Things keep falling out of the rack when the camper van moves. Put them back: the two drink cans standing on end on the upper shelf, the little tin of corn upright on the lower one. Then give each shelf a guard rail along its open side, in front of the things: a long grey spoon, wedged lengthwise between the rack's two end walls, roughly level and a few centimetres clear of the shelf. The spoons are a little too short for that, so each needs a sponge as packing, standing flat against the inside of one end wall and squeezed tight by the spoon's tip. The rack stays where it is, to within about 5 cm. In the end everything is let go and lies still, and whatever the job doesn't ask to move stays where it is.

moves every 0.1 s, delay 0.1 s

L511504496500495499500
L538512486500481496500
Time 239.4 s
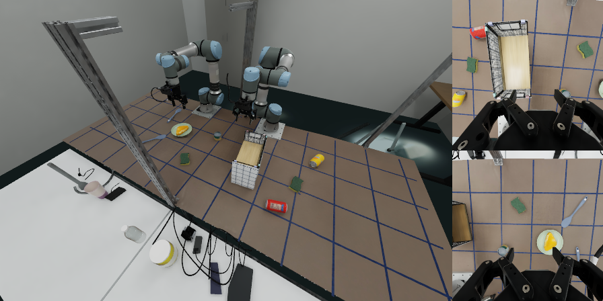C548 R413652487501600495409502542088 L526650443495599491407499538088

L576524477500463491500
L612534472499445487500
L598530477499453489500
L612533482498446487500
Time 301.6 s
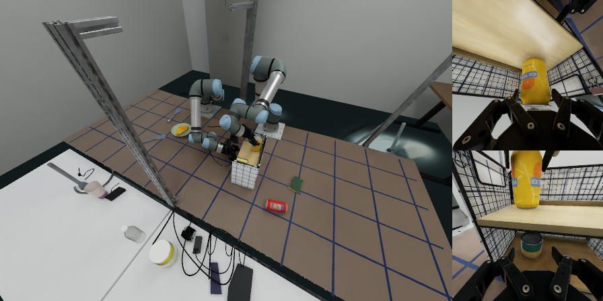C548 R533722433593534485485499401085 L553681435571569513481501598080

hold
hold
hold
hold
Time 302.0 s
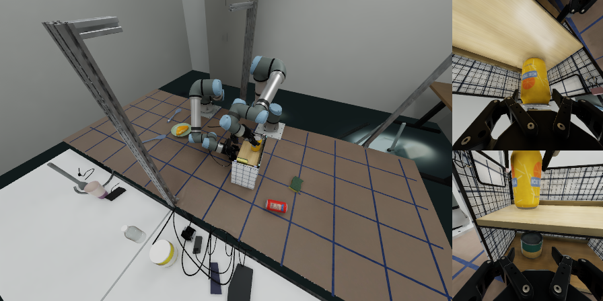C548 R533722433593534485485499401085 L554681435571569514480501598081

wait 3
L500495500
L500488500
L500483500
L500478500
L500476500
L500475500
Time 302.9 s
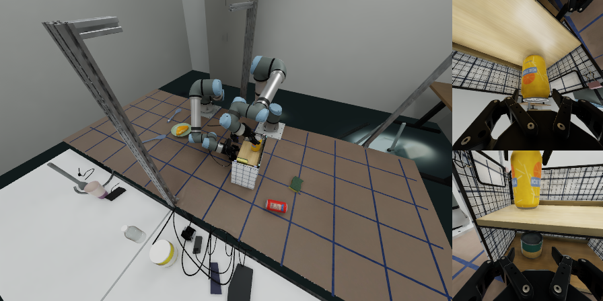C548 R533722433593534485485499401085 L554678435571569514480501598081

L500474500
L500474500
L500479500
L500485500
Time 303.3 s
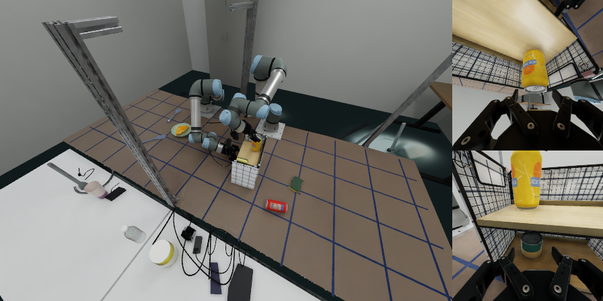C548 R533722433593534485485499401085 L553671435571569514480501598081

L500490500
L501494500
L501497500
L501498500
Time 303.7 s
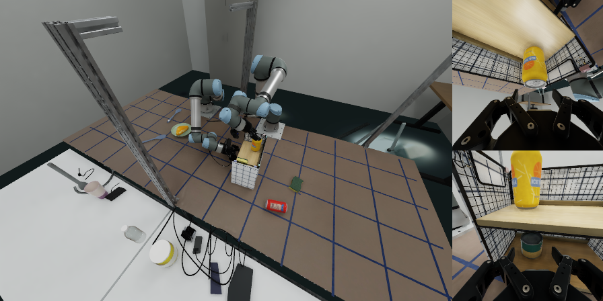C548 R533722433593534485485499401085 L553669435571569514480501598081

hold
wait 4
L501501496502500501500
L504500484508498505500
L509499466515496511500
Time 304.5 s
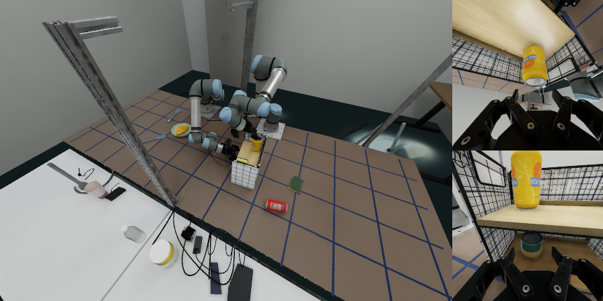C548 R533722433593534485485499401085 L554669434571569514480500598081

L517498447523494518500
L525498430527492526500
L534498420528492531500
L540498418526492534500
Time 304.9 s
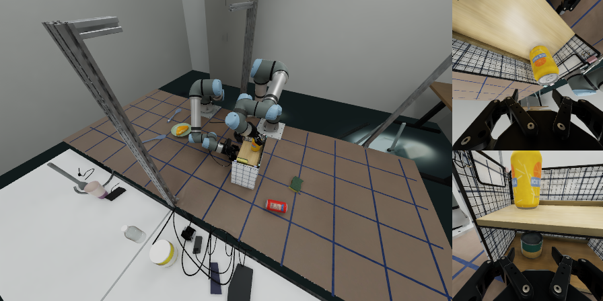C548 R533722433593534485485499401085 L558668421558575532477478595081

L542499425521494533500
L536500441515495527500
L525501460509497519500
L515501477505498511500
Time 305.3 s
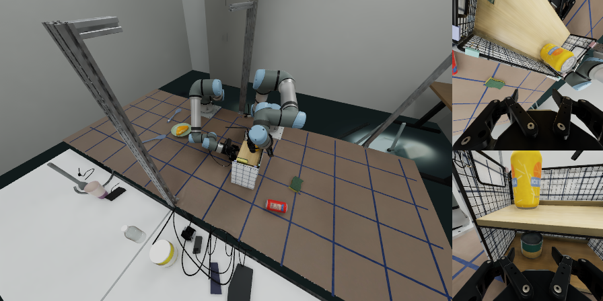C548 R533722433593534485485499401085 L566667405538580546480459589081

L508501488503499506500
L504501494502500503500
L502501497
L500501499
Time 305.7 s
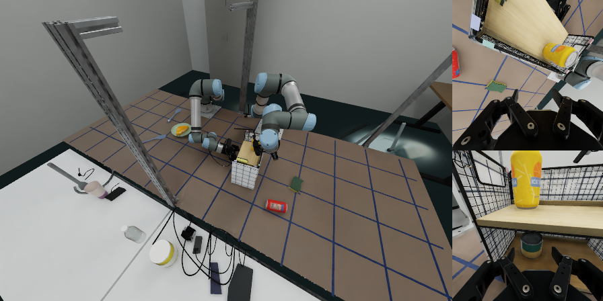C548 R533722433593534485485499401085 L569667401532581549482454587081

hold
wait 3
L500503498500499501500
L500512491501499506500
L500525481503498514500
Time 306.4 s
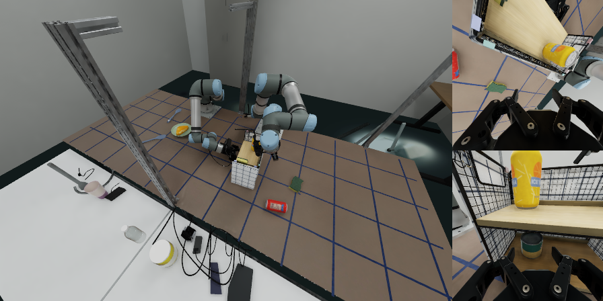C548 R533722433593534485485499401085 L569668401531581550483453587081

L502540468505497524500
L504554453506497534500
L508566439504496542500
L513575425501496550500
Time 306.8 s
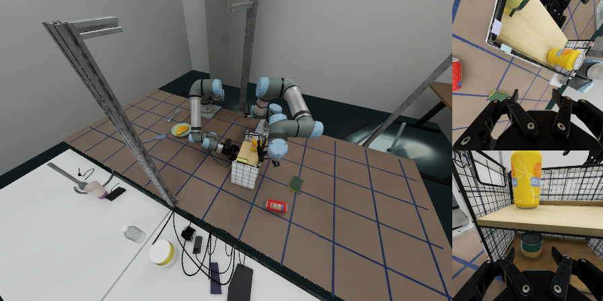C548 R533722433593534485485499401085 L569676394515583554489447584081

L520580414495495555500
L528582404489495558500
L525563424489496544500
L533560420484495544500
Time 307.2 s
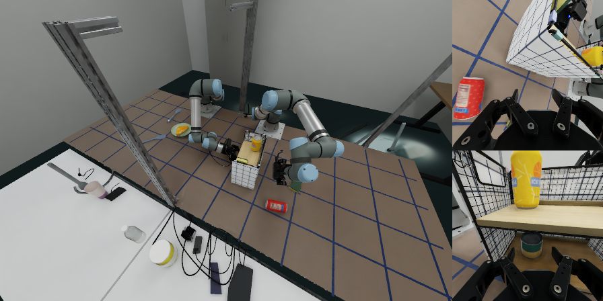C548 R533722433593534485485499401085 L574697372472581551512450586081

L541557419479495542500
L550557415475493542500
L557555415471493540500
L558549422471492535500
